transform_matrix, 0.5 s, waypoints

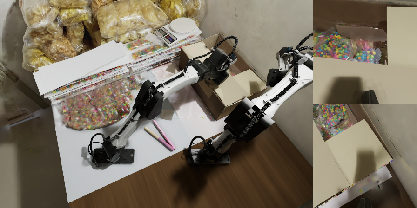R 254 -457 286, 53 -4 -85, -9 -100 0, 0. L 367 -312 177, 39 -66 -64, -85 -52 2, 0. Camera -198 8 896, 48 2 -88, 1 -100 -1
right matrix: 0.842 -0.088 0.532 0.254 -0.077 -0.996 -0.043 -0.457 0.533 -0.004 -0.846 0.286; gripper: 0.000
left matrix: 0.345 -0.852 0.393 0.367 -0.537 -0.523 -0.662 -0.312 0.770 0.017 -0.638 0.177; gripper: 0.000

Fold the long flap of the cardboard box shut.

right matrix: 0.843 -0.088 0.530 0.254 -0.078 -0.996 -0.042 -0.457 0.532 -0.007 -0.847 0.285
left matrix: 0.354 -0.843 0.404 0.369 -0.545 -0.537 -0.644 -0.309 0.760 0.008 -0.650 0.167
